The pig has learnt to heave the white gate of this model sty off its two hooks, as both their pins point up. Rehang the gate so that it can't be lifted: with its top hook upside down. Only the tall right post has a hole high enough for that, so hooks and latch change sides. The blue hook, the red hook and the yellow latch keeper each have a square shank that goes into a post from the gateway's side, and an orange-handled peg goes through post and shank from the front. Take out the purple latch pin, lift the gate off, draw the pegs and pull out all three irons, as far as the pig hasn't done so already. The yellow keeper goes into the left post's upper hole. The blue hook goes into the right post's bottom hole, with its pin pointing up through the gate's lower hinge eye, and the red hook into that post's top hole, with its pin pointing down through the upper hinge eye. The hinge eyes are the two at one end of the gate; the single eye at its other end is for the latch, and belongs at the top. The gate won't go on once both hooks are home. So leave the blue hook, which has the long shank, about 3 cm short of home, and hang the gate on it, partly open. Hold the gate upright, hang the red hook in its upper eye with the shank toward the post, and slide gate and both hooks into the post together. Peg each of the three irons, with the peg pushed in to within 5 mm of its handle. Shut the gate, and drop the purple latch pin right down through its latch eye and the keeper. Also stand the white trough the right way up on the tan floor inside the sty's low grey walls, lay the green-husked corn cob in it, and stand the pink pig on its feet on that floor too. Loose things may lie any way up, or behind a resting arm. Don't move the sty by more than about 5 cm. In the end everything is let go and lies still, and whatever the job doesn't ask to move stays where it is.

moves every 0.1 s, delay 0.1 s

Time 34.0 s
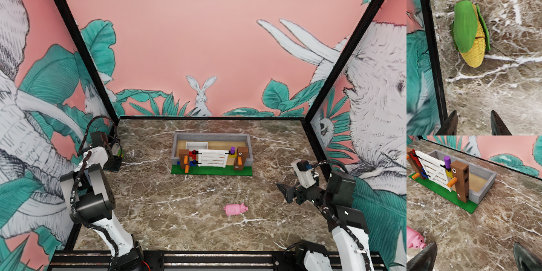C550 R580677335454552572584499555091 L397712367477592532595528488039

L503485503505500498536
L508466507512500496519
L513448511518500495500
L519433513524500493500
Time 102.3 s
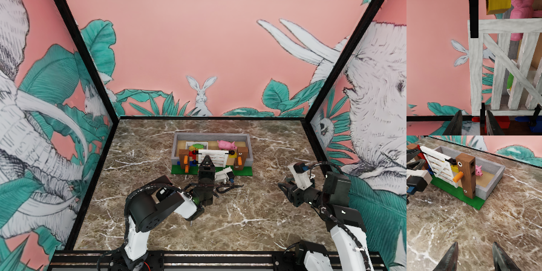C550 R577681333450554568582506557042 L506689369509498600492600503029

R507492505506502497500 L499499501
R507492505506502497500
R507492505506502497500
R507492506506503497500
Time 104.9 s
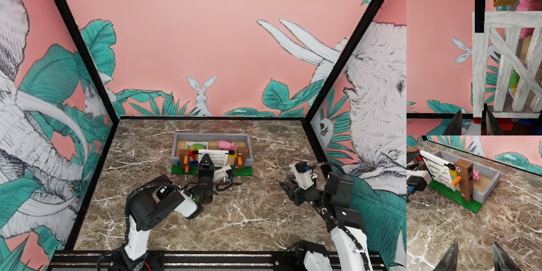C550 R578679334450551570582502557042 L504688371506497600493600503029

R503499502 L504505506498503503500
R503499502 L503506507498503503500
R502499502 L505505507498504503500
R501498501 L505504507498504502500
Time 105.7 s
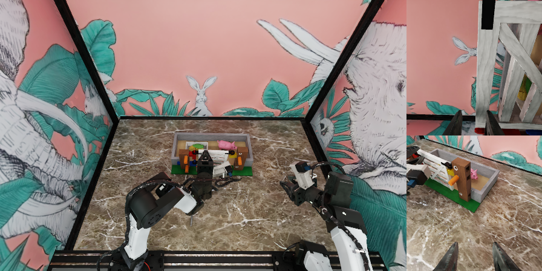C550 R579680334452552571583501555042 L504688375507496600494600504029

L505506499498503503500
R500498501 L505505499498503503500
R500498501 L504504499498503502500
R501498501 L504504499498503502500
R501498501 L504504499498503503500
L504504499498502503500
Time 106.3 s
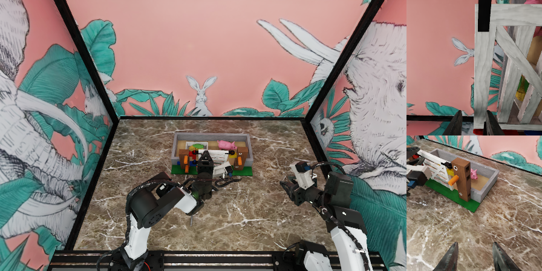C550 R579680335452552571583501555042 L504688375508497600494600504029

L504505499498502503500
R500498500 L504504499498502503500
R499498500 L504504499498502502500
L504504499498502503500
L504504499498502502500
L504504499498502502500
L504504499498502502500
R501498501 L504503499499502503500
R501498501 L504503499499502503500
L504503499499502502500
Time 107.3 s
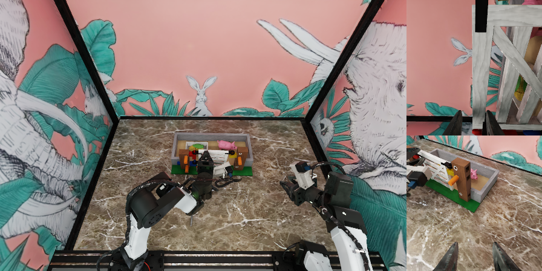C550 R579680335452552571583501555042 L504689375508497600494600503029

L504503499499502502500
L504503499499502502500
L504503499499502502500
L504503499499502502500
L503503499499502502500
L503502499
L502502499
hold
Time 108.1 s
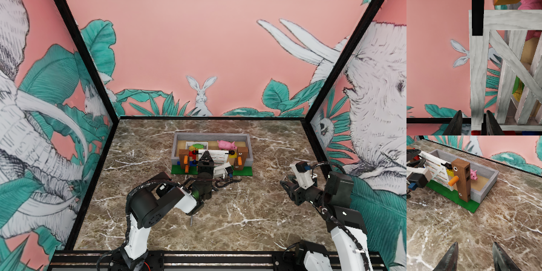C550 R579679335452552571583501555042 L505689375509498600493600503029

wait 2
L501500501
L500501502
L500500505
L500500508
L499500509
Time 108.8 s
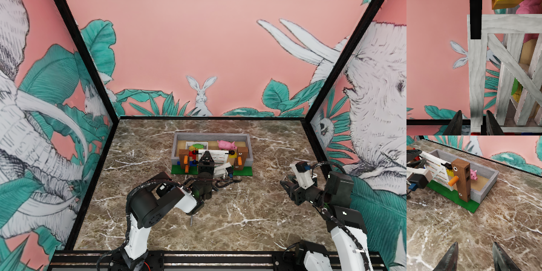C550 R579679335452552571583501555042 L506689375510498599493600503029

L498500509
L499500509
L499500508
L499500508
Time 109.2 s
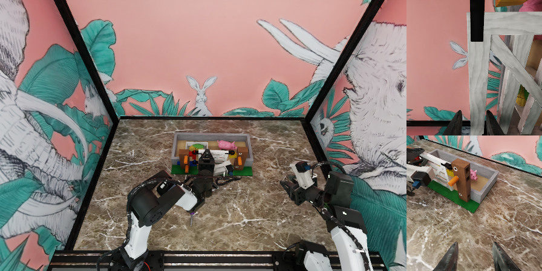C550 R579679335452552571583501555042 L506689378510498599493600503029

L498500506
L498501505
L498500503
L498500503
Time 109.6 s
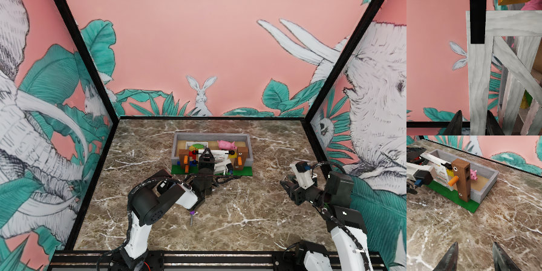C550 R579679335452552571583501555042 L506689379510498599493600502029

L498500502
L498500502
L498499502
L498499502
L498499502
L497499502
L497499502
L498499502
L498499501
L499499501
L498499501
L498499501
L498499501
L498499501
L498499501
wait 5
L500500500500500500471
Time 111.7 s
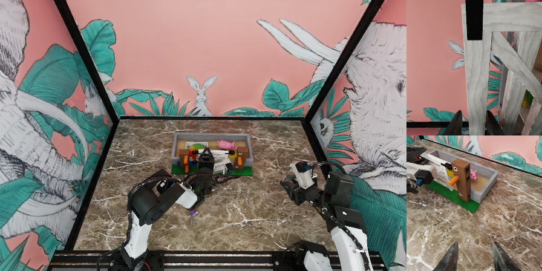C550 R579679335452552571583501555042 L505689380510499599492600502029

L500500500500500500471
L500499500500500500486
L500498500501500499486
L500497500501500499486
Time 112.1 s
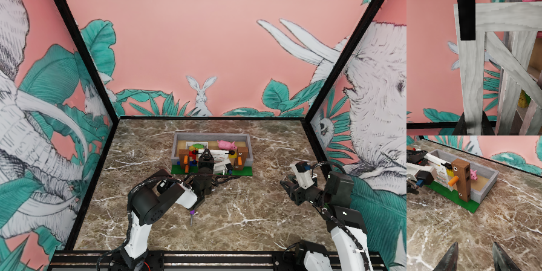C550 R579679335452552571583501555042 L505690380510499599491600502015

L500497500
L500497500
L500497500
L500497500
L500497500
L500497500
L500497500
L500497500
L500497500
L500497500
L500498500
L500498500
L500498500
L500497500
L500497500
L500498500
L500498500
L500498500
L500498500
L500498500
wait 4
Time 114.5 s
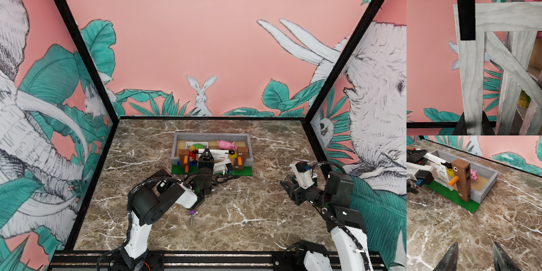C550 R579679335452552571583501555042 L505689380510499599491600502015

hold
L500497500
L500494500
L500491500501500499490
L500488500
L500488500
L499485499
L499482499502500498490
L499479499
L499482499
L499483499
L500483499
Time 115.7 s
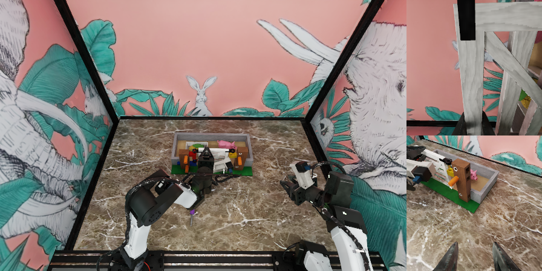C550 R579679335452552571583501555042 L505686379510497599493600504015

L500485500
L500485500
L500485500
L500486500
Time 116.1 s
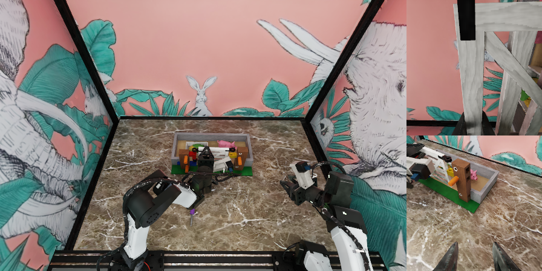C550 R579679335452552571583501555042 L505685379510497599493600504015

L500486500499500500490
L501487500499500501490
L501490500498500501490
L501491500
